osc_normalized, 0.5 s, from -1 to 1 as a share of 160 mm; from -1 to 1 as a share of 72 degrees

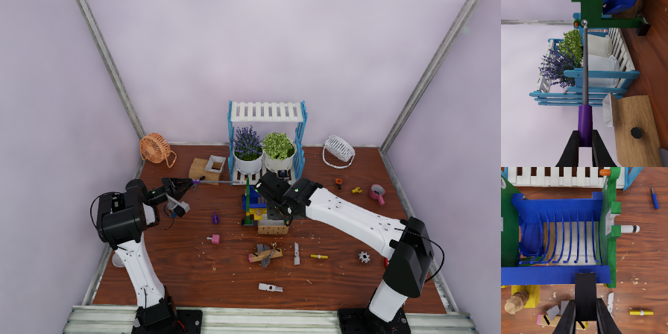R 293 -41 165, 44 -1 -90, 2 -100 2, 20. L 434 285 124, 49 -87 -1, 0 1 -100, 13. Camera -115 58 882, 64 0 -77, 0 -100 0

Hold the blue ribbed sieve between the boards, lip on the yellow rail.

[-0.012, -0.001, -0.065, -0.004, -0.058, 0.001, 1.00, 0.000, 0.000, 0.000, 0.000, 0.000, 0.000, 1.00]
